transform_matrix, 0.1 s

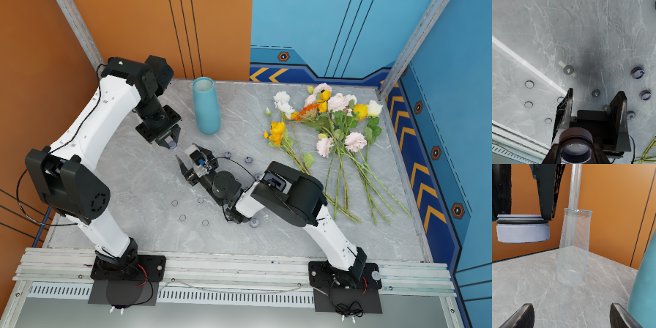R 314 165 128, 72 68 14, 67 -74 12, 59. L 296 196 204, 1 -15 -99, 71 -69 11, 24. Camera -139 -12 837, 51 0 -86, 3 -100 2
right matrix: -0.182 0.666 0.723 0.314 -0.005 -0.736 0.677 0.165 0.983 0.120 0.138 0.128; gripper: 0.059
left matrix: 0.700 0.714 0.013 0.296 0.708 -0.691 -0.149 0.196 -0.097 0.113 -0.989 0.204; gripper: 0.024

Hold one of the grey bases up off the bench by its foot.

right matrix: -0.192 0.690 0.698 0.304 -0.026 -0.715 0.699 0.177 0.981 0.116 0.155 0.126; gripper: 0.060
left matrix: 0.700 0.714 0.013 0.296 0.707 -0.691 -0.149 0.195 -0.097 0.113 -0.989 0.204; gripper: 0.010
